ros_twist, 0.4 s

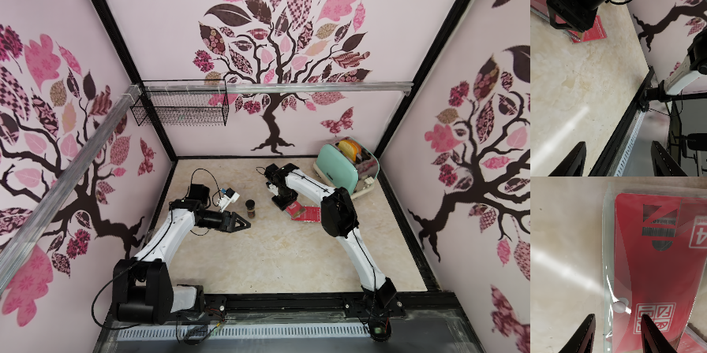R 399 -32 38, 4 -8 -100, 62 -78 9, 40. L 225 138 198, 4 -89 -46, -42 -43 80, 57. Camera -129 64 881, 64 -1 -76, -2 -100 -1

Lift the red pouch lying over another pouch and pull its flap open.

right_twist: {linear: {x: 0.000, y: -0.002, z: 0.000}, angular: {x: 0.00, y: 0.00, z: 0.00}}
right_gripper: {position: 0.039}
left_twist: {linear: {x: 0.000, y: 0.000, z: 0.000}, angular: {x: 0.00, y: 0.00, z: 0.00}}
left_gripper: {position: 0.056}
